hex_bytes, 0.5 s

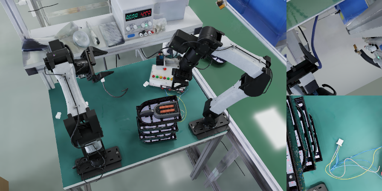R 130 750 620, -35 94 1, 10 3 99, 76. L -138 668 640, 82 31 48, -30 -47 83, 79. Camera 1031, 0 81 59, 100 0 0

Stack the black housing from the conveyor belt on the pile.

6A1A5688C7BE7FB9453238008008008008008002AA
